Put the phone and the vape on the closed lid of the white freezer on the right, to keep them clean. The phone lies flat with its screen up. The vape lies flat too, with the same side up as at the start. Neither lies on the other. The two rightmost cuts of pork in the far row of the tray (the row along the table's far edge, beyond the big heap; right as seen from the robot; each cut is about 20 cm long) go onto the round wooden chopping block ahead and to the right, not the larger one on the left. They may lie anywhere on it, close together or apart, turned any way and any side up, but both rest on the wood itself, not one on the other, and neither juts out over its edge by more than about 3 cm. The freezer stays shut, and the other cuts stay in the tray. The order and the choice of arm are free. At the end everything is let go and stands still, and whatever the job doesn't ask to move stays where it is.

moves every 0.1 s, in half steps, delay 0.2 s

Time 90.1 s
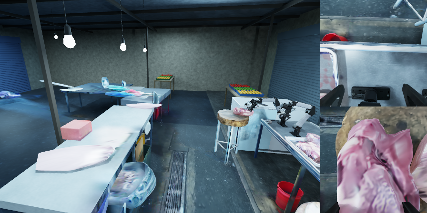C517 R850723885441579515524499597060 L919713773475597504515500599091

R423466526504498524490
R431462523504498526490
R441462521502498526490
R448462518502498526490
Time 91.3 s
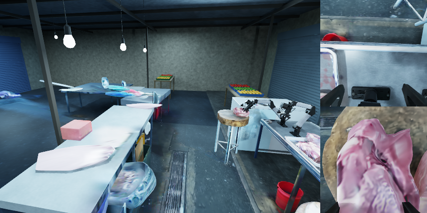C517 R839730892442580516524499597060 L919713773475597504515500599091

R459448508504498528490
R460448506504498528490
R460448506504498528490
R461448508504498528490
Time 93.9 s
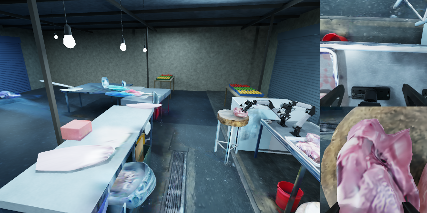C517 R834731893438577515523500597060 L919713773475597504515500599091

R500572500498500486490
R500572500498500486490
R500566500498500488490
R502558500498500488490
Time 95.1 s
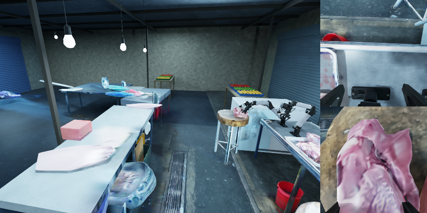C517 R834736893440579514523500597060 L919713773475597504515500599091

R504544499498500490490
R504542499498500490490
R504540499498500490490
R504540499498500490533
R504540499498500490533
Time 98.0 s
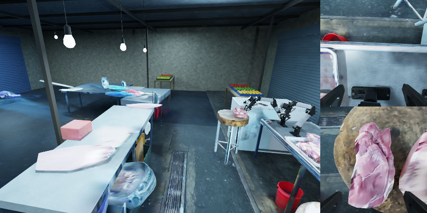C517 R849716890442580515524499597091 L919713773475597504515500599091

R509502494
R503516495
R499518496
R496514499
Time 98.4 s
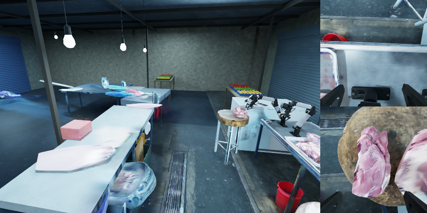C517 R852710890442580515523499597091 L919713773475597504515500599091

R496512499
R496514501
R496512501
R496512501
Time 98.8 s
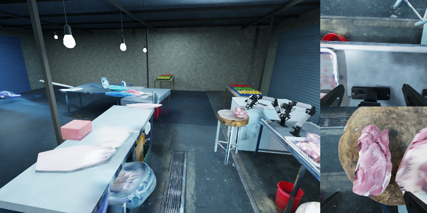C517 R852710889442580514523499597091 L919713773475597504515500599091

R496512501
R496512501
R496512501
R496512501
R496510501
R496508501
R496508501
R496506501
R496506501
R496504501
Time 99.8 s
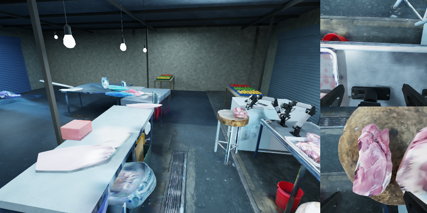C517 R853711889442581514523500597091 L919713773475597504515500599091

R496500501
R496498501
R496498501
R498496500
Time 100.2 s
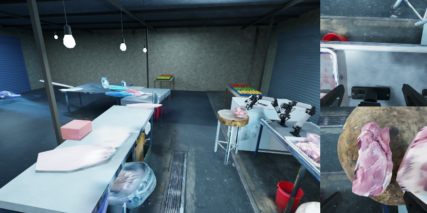C517 R852712889443581514523500597091 L919713773475597504515500599091

R498496500
hold
hold
hold
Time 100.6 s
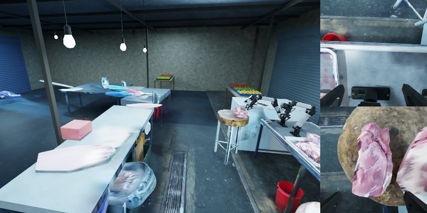C517 R852712889443581514523500597091 L919713773475597504515500599091

done
